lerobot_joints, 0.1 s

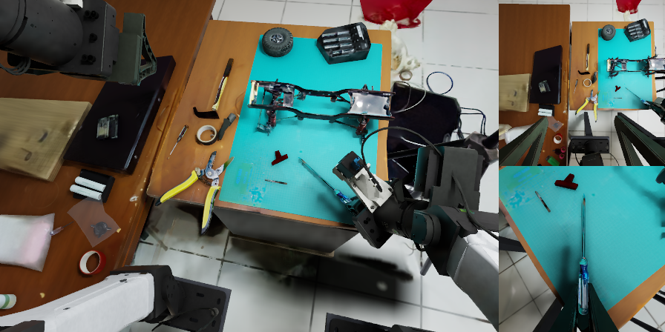R joints 2 73 26 -22 -26 -47, 231 -109 16, 31 44 -84, 81 -59 -2, 14. L joints 13 77 98 -85 5 11, 271 238 301, 46 2 -89, 2 -100 -1, 92. Camera 62 -2 559, 36 17 -92, 21 -97 -10
{"right_j1.pos": 1.7, "right_j2.pos": 72.8, "right_j3.pos": 25.6, "right_j4.pos": -21.9, "right_j5.pos": -25.7, "right_j6.pos": -46.8, "right_grip.pos": 15, "left_j1.pos": 13.3, "left_j2.pos": 76.7, "left_j3.pos": 98.3, "left_j4.pos": -84.6, "left_j5.pos": 5.2, "left_j6.pos": 11.0, "left_grip.pos": 100}

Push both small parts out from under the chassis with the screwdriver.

{"right_j1.pos": 1.8, "right_j2.pos": 73.2, "right_j3.pos": 25.4, "right_j4.pos": -21.1, "right_j5.pos": -24.9, "right_j6.pos": -46.3, "right_grip.pos": 39, "left_j1.pos": 13.3, "left_j2.pos": 76.7, "left_j3.pos": 98.3, "left_j4.pos": -84.6, "left_j5.pos": 5.2, "left_j6.pos": 11.0, "left_grip.pos": 100}
